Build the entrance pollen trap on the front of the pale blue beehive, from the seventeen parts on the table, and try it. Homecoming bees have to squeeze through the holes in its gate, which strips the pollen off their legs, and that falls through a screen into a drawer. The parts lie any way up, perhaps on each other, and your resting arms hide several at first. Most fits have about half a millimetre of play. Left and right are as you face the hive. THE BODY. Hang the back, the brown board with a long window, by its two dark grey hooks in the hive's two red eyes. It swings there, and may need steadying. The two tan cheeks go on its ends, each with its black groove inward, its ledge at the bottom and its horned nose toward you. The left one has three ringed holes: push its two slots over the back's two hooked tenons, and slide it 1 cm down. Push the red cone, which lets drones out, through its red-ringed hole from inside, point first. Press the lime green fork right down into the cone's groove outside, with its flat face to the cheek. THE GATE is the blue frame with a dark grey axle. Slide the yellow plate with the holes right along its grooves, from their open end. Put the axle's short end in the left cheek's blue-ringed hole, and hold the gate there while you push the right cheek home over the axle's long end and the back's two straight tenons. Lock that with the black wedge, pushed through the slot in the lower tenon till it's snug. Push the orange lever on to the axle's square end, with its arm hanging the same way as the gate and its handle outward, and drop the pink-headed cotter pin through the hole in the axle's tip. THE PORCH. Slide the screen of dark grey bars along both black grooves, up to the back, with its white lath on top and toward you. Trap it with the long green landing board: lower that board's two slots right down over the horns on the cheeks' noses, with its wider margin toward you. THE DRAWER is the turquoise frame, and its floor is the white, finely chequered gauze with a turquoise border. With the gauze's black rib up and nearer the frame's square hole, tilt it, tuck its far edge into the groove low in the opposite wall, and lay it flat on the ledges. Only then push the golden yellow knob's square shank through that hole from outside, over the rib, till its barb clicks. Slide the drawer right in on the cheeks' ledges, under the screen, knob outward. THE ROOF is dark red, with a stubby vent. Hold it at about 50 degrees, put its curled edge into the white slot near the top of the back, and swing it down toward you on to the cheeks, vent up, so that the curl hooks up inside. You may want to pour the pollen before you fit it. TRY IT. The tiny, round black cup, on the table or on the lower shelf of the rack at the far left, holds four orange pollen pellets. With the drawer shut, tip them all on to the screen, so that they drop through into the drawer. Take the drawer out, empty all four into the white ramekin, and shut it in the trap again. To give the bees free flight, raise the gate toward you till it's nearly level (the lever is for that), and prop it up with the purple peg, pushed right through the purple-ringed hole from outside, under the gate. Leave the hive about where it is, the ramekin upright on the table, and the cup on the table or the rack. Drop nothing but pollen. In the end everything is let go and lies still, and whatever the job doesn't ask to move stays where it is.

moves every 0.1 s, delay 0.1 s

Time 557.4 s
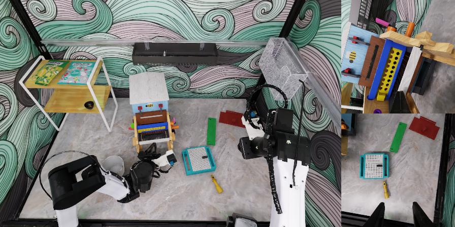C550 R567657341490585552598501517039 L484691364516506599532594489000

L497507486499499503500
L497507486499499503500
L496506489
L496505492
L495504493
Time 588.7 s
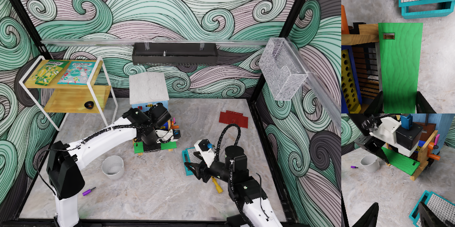C550 R519676338424538553561514578056 L485687358511596524515523404044

hold
L501498500
L501498500
L501498500
L502498501
L502499501501500501490
L502499501500499503490
L501500501500499505490
L501502499499499507490
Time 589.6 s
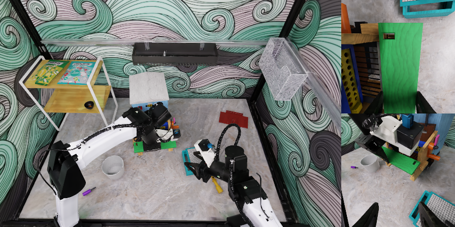C550 R519676338424538553561514578056 L485686360510596525516523404044

L499503498499498508490
L500503496499499507490
L500502496499499506490
L499502495499500504490
L499501496
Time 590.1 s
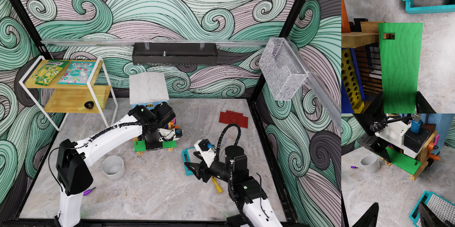C550 R519676338424538553561514578056 L485687360503597524517523404044

L499501496
L500501497
L500501497
L501501498
hold
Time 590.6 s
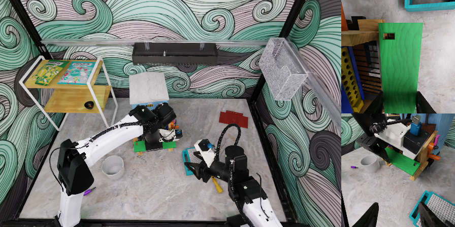C550 R519676338424538553561514578056 L485687359502597524516523404044

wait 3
L500503500
L501506500
L501507500
L500508500
L501508501
L501507502
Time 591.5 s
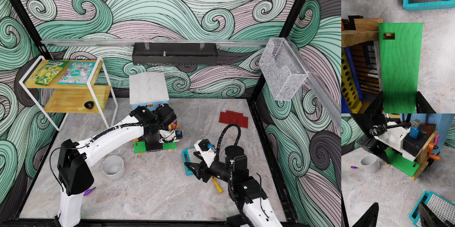C550 R519676338424538553561514578056 L485688359501597523516523404044

L502506502
L501506502
L500506502
L499505502
L498504501
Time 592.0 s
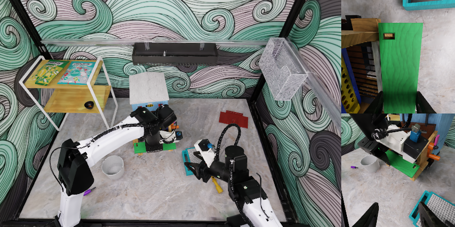C550 R519676338424538553561514578056 L485689359501597523516523404044

L497502501
L497501500
L496500499
L496501499
L497501499
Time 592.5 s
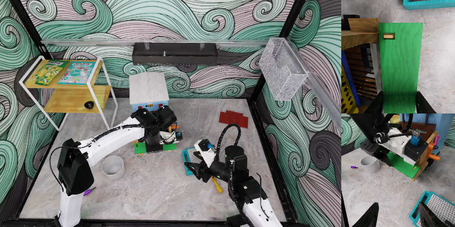C550 R519676338424538553561514578056 L485691359501597524516524404044

L498500499500502498490
L498501499
L498501499500502497490
L498500499500502496490
L499500499500502496490
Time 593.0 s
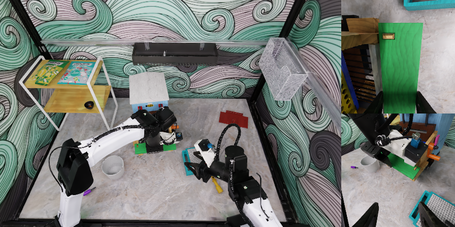C550 R519676338424538553561514578056 L485692360502597525516524404044

L499500500500502495490
L499500500500503495490
L499500500500503495490
L499499500500503495490
L499497499500503495490
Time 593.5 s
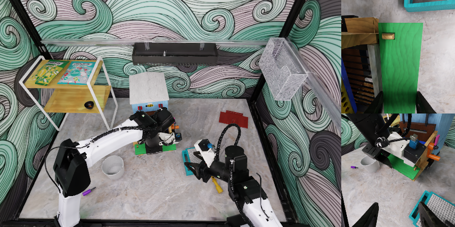C550 R519676338424538553561514578056 L485694360504597526516525404044

L499496499500503495490
L500496499500503494490
L499496498499502495490
L499496498500501496490
L499497498
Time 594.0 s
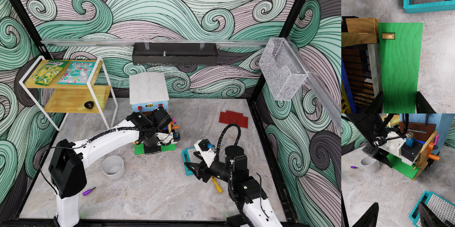C550 R519676338424538553561514578056 L484693360509596525515524404044

L498498498
L499498498
L500498499
L501498499
L501499499
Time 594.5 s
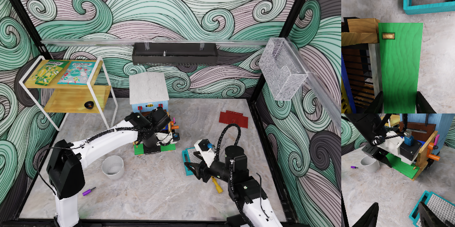C550 R519676338424538553561514578056 L484693360510596526515524404044

L501499499
L501498499
L501499499
L501499499
L501498499
L501499499
L501499499
L501498499
L501499499
L501499499
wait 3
L501499499499500500514
L501499500499500500507
L501499500500500500506
L500500504
L499501503
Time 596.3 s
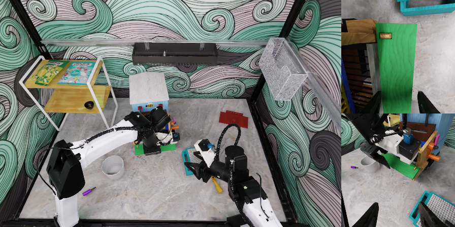C550 R519676338424538553561514578056 L484693359511596524515522404051

L499501504
L499501504
L499501503
L499501503
L500502502
L500502502
L500502501
L499502502
L499502502
L500502501
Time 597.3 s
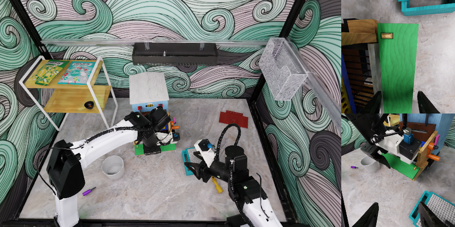C550 R519676338424538553561514578056 L484693359511596525515523404051

hold
hold
L499497500
L499493499
L498482496
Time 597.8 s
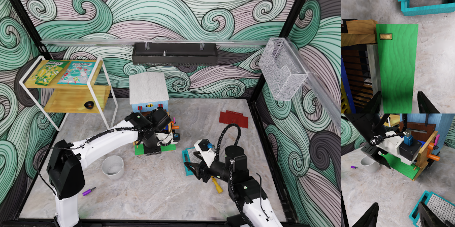C550 R519676338424538553561514578056 L485693359510596525515524404051

L497471493
L496465491
L494465489
L493475487
L494484487497500501500
L495489489497500501500
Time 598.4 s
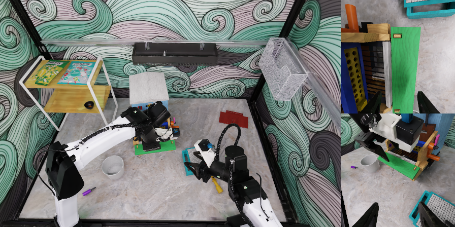C550 R519676338424538553561514578056 L484685360511596528515526405051

L496491490497500500500
L497490492
L498490492
L499491493
L499493495
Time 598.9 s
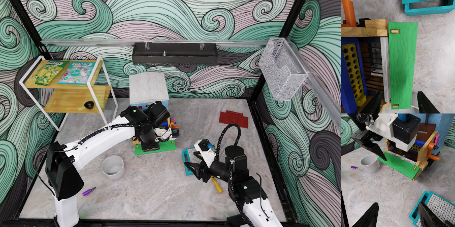C550 R519676338424538553561514578056 L483683358509596526515525404051

L500497496
L501500498
L502502499
L502501500
L502501500
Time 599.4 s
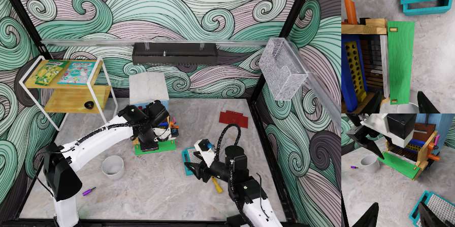C550 R519676338424538553561514578056 L483682357510596526515524404051

hold
hold
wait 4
L505504506502500501460
L510507510504501501460
L514510514506501501467
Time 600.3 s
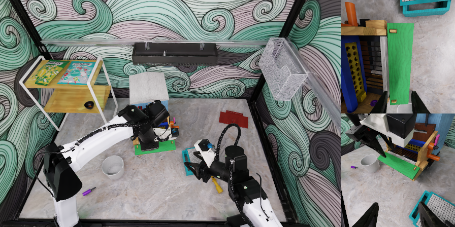C550 R519676338424538553561514578056 L484681357511596526515524404012

L514514515506500502488
L511514516506500503500
L507511514505499502500
L504509512504499502500
L502510510503499501500
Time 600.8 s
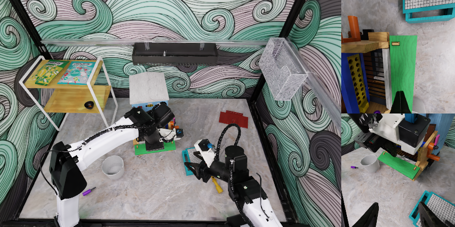C550 R519676338424538553561514578056 L488684360511595530514529405000

L501513509
L500516509
L498519507
L497521506500500503500
L498518505500500503500
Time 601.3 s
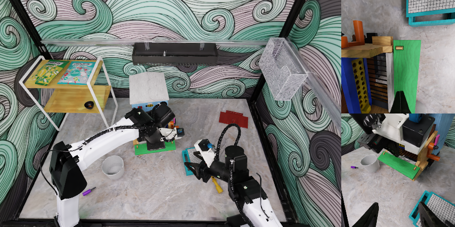C550 R519676338424538553561514578056 L489685361512594532514530406000

L498515505500500503500
L498513505500500503500
L497513504500500503500
L497513504500500504500
L497513504500500504500
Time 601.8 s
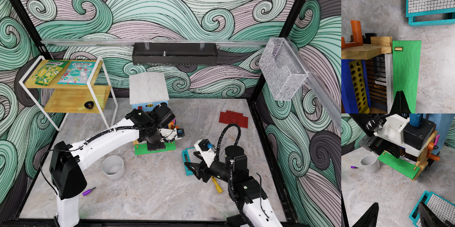C550 R519676338424538553561514578056 L489686361513594532514530406000

L497512503500500503500
L497509502
L498503502
L499499502
L499498502
